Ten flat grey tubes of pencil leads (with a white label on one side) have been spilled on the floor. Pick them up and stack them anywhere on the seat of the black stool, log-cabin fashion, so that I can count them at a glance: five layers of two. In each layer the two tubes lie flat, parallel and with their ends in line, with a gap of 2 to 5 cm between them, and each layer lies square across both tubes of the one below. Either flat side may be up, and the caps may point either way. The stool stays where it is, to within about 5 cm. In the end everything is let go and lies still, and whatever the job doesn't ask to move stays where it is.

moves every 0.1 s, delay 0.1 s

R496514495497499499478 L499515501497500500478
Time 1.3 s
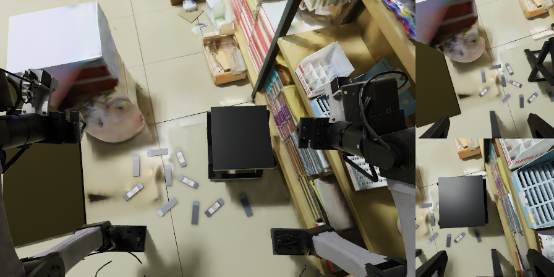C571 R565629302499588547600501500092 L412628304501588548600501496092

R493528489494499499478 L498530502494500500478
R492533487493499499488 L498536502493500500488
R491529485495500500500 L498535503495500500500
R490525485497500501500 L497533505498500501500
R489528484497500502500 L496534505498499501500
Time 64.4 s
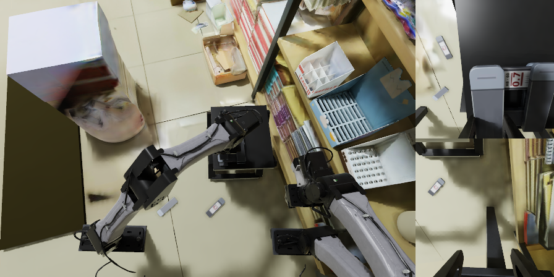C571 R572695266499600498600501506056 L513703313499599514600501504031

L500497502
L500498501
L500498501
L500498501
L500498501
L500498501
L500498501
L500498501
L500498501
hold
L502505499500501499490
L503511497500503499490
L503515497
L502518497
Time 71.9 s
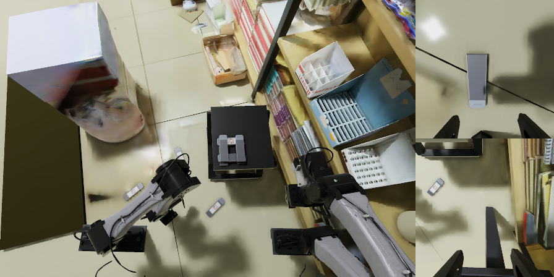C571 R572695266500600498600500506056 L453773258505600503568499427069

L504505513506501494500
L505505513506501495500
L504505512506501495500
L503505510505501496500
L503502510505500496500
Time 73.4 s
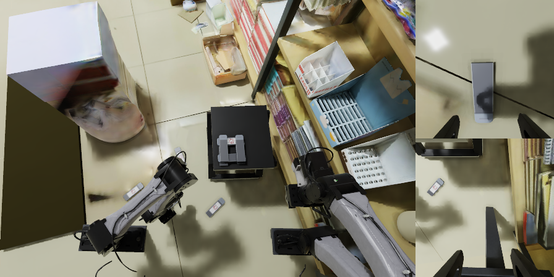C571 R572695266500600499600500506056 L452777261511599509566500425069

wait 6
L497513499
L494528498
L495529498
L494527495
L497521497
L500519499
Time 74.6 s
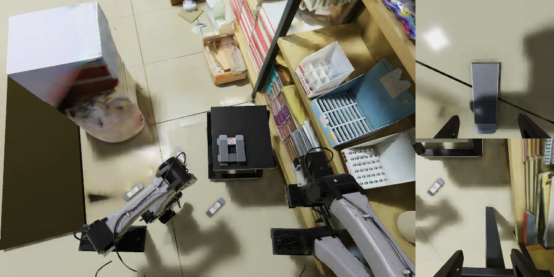C571 R572695266500600499600500506056 L451783261510599510567500425069

L498516498
L496512496
L496510496
L496509496
L496509496
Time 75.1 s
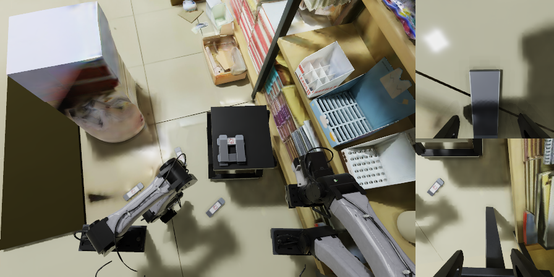C571 R572695266500600499600500506056 L451786261511599510566500425070

L496509496
L496507496
L498504498
hold
L501501501500501500460
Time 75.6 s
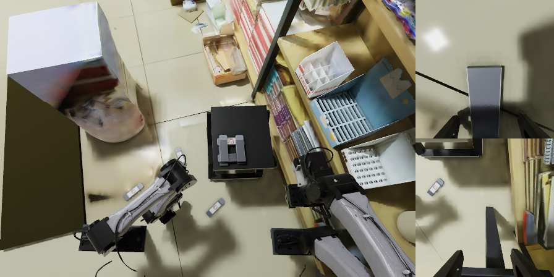C571 R572695266500600499600500506056 L450788260511599510566500425070

L499500499499501500460
L499500499499500500460
L499500499499500500469
L499500499499500500470
L499500499499500500470
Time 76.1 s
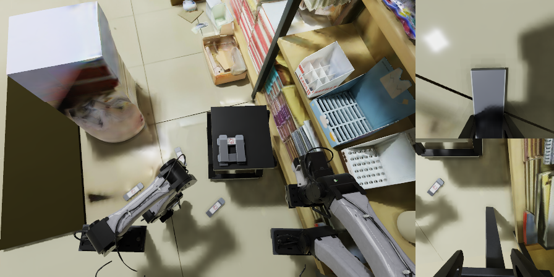C571 R572695266500600499600500506056 L451788261511599510565500424031

L500500499499500500470
L500492499
L500483499
L514464495499502501490
L529446492499503502490
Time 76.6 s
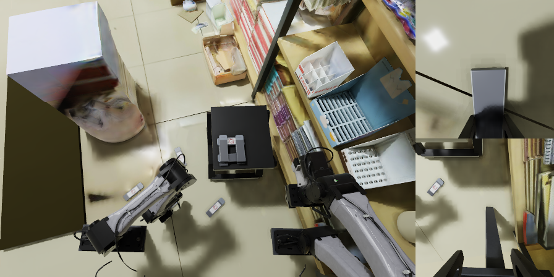C571 R572695266500600499600500506056 L450786260510599509565500424031

L548439492499505502490
L552441489498504503490
L540445486496501507490
L526446483494501512490
L521446487494502514490
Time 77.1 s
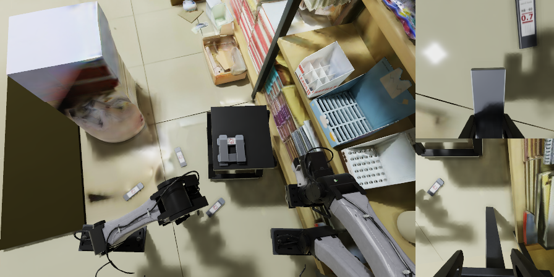C571 R572695266500600499600500506056 L474763258517598508555498417031

L523445492494504514490
L525442500496506512490
L522440503496508511490
L516439508496510511490
L515437512497512509490
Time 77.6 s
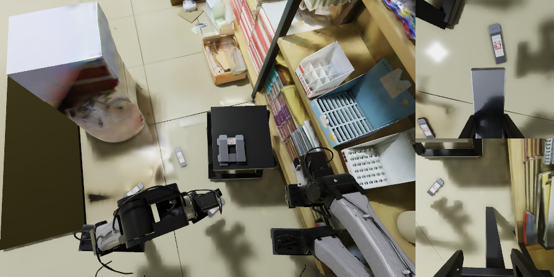C571 R572695266500600499600500506056 L491741261512599506550499413031

L514436518497513507490
L514435525498513505490
L514436531499514503490
L515436532499516501490
L516440533499517498490
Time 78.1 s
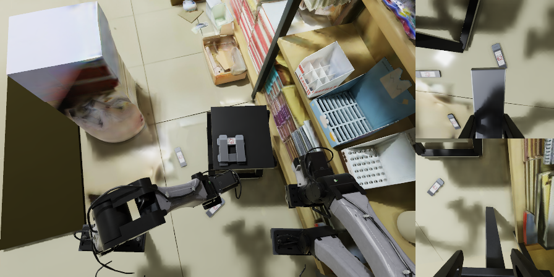C571 R572695266500600499600500506056 L503717276510599506536502407031

L518443535499517496490
L519453532499517494490
L519463529500517493490
L513479516498514495490
L513491512497513497490
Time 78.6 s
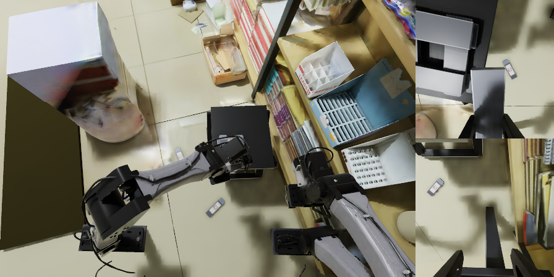C571 R572695266500600499600500506056 L511701291519598508522504403031

L516498513496512498490
L514498510497509498490
L514497511497508500490
L513496509497507503490
L515497510497506504490
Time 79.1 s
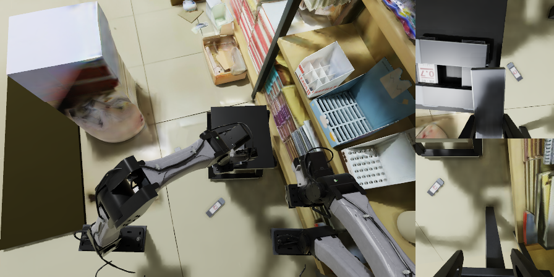C571 R572695266500600499600500506056 L516701299521598505512503401031

L510499507497505504490
L504499503496504505490
L502499503496503505490
L502499503497503504490
L501499502497503504490
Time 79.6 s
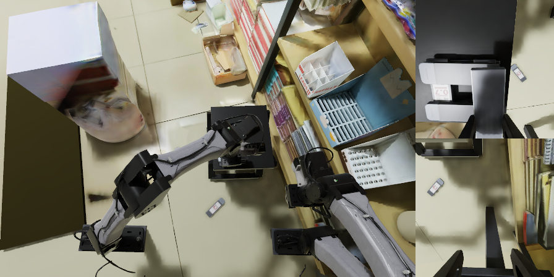C571 R572695266500600499600500506056 L521701304518598503507502400031

L501499502497502505490
L502499503498502504490
L500499500498502504490
L497500498498501503490
L496499497499501503490
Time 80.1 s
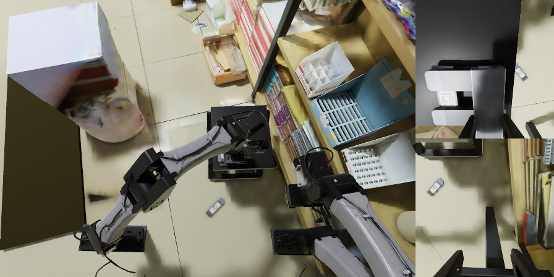C571 R572695266500600499600500506056 L523701305516599501504501400031

L497499498
L498499498
L498499498
hold
hold
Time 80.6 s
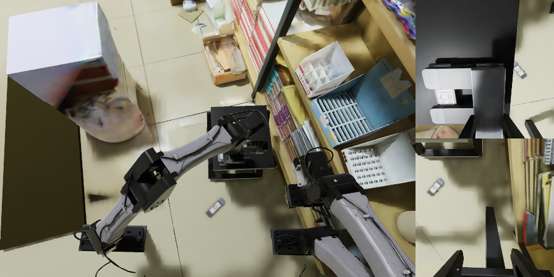C571 R572695266500600499600500506056 L522700305514599501504500400031

hold
hold
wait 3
L500507502
L498514505
L499518504
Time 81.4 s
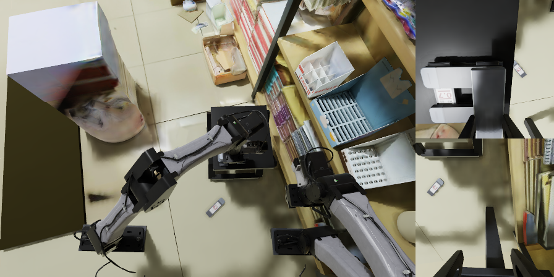C571 R572695266500600499600500506056 L522701305513599500503500400031

L499519504
L498517504
L498514503
L498512503
L498511503
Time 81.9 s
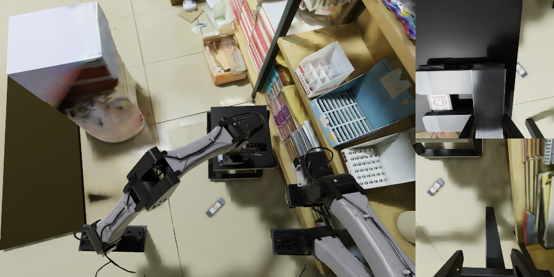C571 R572695266500600499600500506056 L522704305513599500503499400031

L497510503
L497509503
L497509502
L497509502
L497508502
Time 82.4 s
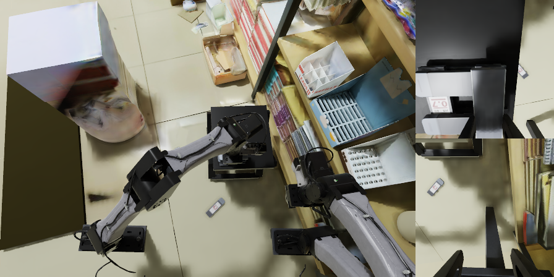C571 R572695266500600499600500506056 L522706305513599500503500400031

L499504502
L500501502500501499526
L501500501500501499526
L500500500500501500523
hold
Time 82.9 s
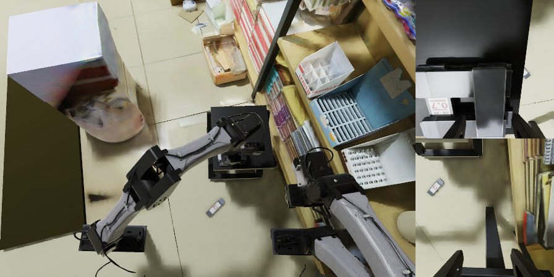C571 R572695266500600499600500506056 L521707306513599501503500400055

hold
hold
R500500500500500500514 L500485498
R500500500500500500514 L500470499
R500500500500500500507 L501468499
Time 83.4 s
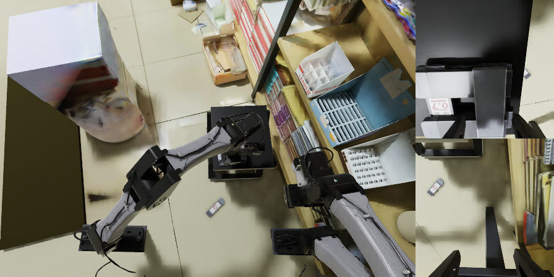C571 R572695266500600499600500506066 L521707306513599501503500400056

R493506499500503500500 L487467501500497502500
R487512499501505500500 L470471500499495506500
R483516498502507500500 L458470500499492508500
R480524495501510500500 L450468501500491509500
R479528494501512500500 L449467501501490508500
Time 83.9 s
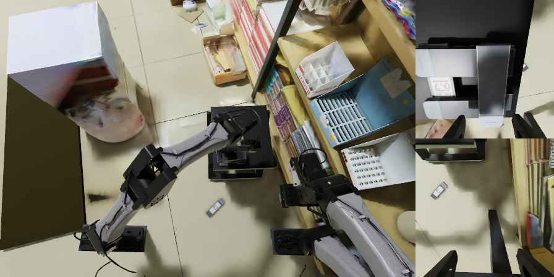C571 R568697267499600502600501503069 L512704307506600498507498400056

R481527495501513500500 L456469500501491507500
R481525497502514499500 L456473499501490508514
R481525498503514499500 L455476498501490508514
R480526498503514498500 L450479497500489509508
R481527498503515498500 L448479498500489509500
